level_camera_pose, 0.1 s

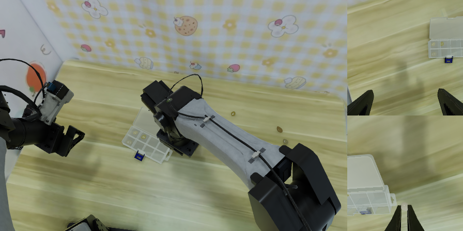R -15 656 202, -1 100 0, 83 1 -55, 10. L -297 554 222, 23 88 41, 88 -1 -48, 91. Camera 723, -5 91 41, 100 5 0
R496664300499600500583501445010 L426639305523588541588499452091

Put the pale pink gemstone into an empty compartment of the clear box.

R485663302498600501584502446000 L426638306523589541588499452092
